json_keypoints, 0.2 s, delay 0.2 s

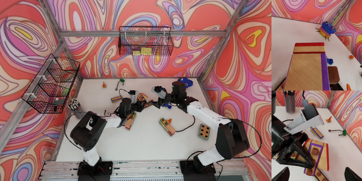R 367 -42 225, 37 85 -38, 93 -31 21, 83. L 386 11 143, 67 -69 -27, -50 -69 53, 43. Camera -116 69 891, 63 -1 -78, -1 -100 0
{"right": {"points": [322.5, -143.4, 271.5, 318.9, -26.0, 214.3, 414.8, -57.9, 236.5]}, "left": {"points": [306.5, 94.4, 176.2, 370.7, -10.5, 159.8, 402.1, 32.6, 126.8]}}

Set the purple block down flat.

{"right": {"points": [357.5, -139.9, 280.2, 359.5, -16.6, 233.9, 437.2, -80.5, 193.8]}, "left": {"points": [355.1, 66.2, 165.1, 457.7, 3.3, 163.3, 463.2, 15.8, 148.7]}}
